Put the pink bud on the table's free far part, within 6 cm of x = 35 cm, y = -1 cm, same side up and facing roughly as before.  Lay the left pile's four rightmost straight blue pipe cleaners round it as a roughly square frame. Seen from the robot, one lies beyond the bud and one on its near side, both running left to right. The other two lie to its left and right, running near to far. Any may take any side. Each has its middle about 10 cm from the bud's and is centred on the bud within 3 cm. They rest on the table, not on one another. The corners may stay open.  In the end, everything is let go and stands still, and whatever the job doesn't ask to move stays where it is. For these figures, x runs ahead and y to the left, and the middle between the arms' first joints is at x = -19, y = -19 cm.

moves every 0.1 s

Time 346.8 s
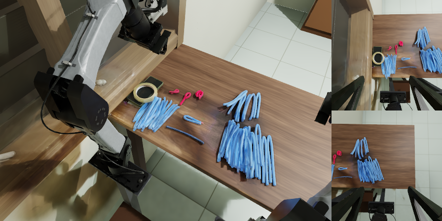C552 R597609323523588541586502449092 L490608393526587541585499448092

L509511504499500501460
L519522507498500501460
L520523509498499501482
L521526510498498501500
L523527512498498501500
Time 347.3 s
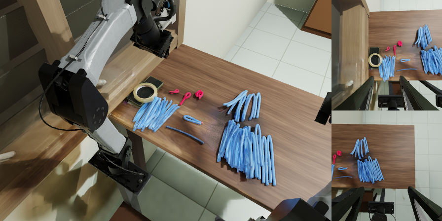C552 R597609323523588541586502449092 L497616396526589538585499447053

L526531511498498501500
L518522508498497501500
L517522508498497501500
L521522511
L526530512498498501500
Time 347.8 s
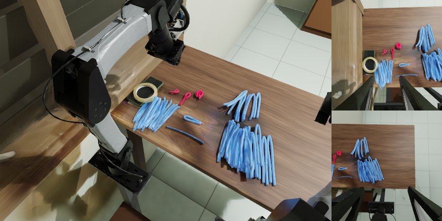C552 R597609323523588541586502449092 L506627399524590536585499447053

L518523507497498502500
L518523508498498502500
L522523511
L527530512499498501500
L518524507498498502500
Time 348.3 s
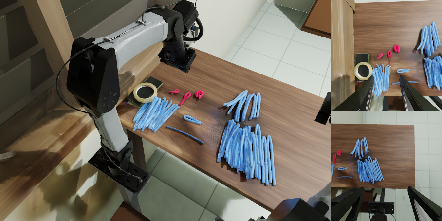C552 R597609323523588541586502449092 L515638403522592533585499447053

L518523507498498501500
L522524510499498500500
L527531511498499501500
L518525506498499502500
L518524507498499502500
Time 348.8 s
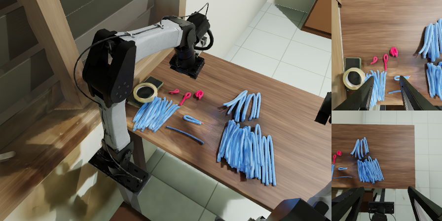C552 R597609323523588541586502449092 L523649406520593530585499448053

L522524510
L527531512499499501500
L520521509
L519520509500498500500
L522517512501498499500
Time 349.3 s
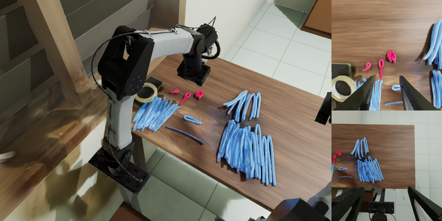C552 R597609323523588541586502449092 L529661408517595527585500448053

L524520512
L522518512
L520509513503499498500
L518504512503499497500
L517502512503499497500
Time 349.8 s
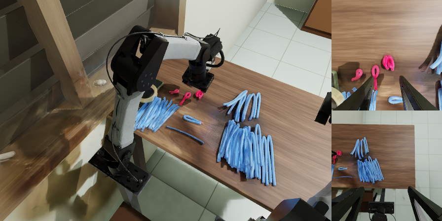C552 R597609323523588541586502449092 L534671409515596524586500449053

L516501511503500497500
L515500510504500497500
L515499510504500497500
L514501509503500498500
L513503508
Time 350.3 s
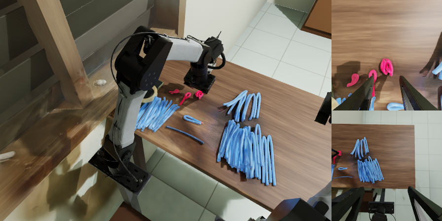C552 R597609323523588541586502449092 L535674410515596525586500448053

L513501508503500498500
L512496509504500497500
L511493508504499497500
L509494507503499498500
L509494507503500498500
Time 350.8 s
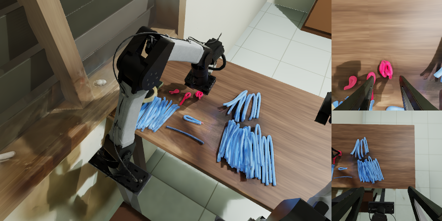C552 R597609323523588541586502449092 L536675411515596525586500449053

L509494507503500498500
L509494507502500498500
L506495505
L503498503
hold
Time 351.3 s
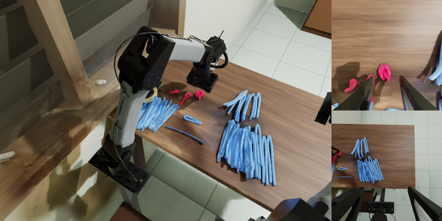C552 R597609323523588541586502449092 L538674412517595527586499449053

hold
hold
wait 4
L498507498
L497514497
L496515495
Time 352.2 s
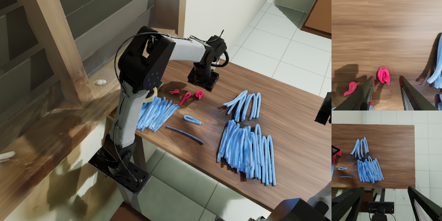C552 R597609323523588541586502449092 L540673414519593530586498449053

L491522490497500503500
L489524489497500503500
L489524488497500503500
L489522488497500503500
L491520490497500503500
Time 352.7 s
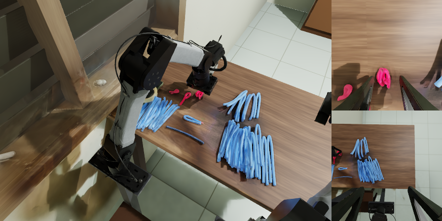C552 R597609323523588541586502449092 L539678413520593530586498449053

L492520491497500503500
L492520491497500503500
L491520490497500503500
L491519490497500503500
L491516490497500503500
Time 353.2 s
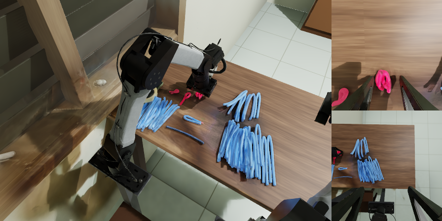C552 R597609323523588541586502449092 L539680413519594530586498449053

L491514491497500503500
L492512491497500503500
L492512491497500503500
L492512491498500503500
L492511491498500503500
L494509493
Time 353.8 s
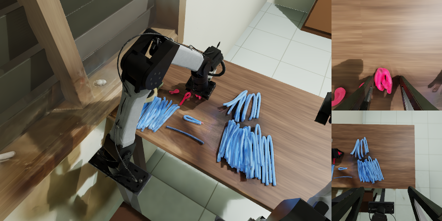C552 R597609323523588541586502449092 L538683412518594528586499449053

L496504497
L497504497
L497504497
L497504497
L497504497
L497504497
L497504497
L497504497
L497504497
L497504497
L496504497499500501460
L497504497499500501460
L495504498499500502468
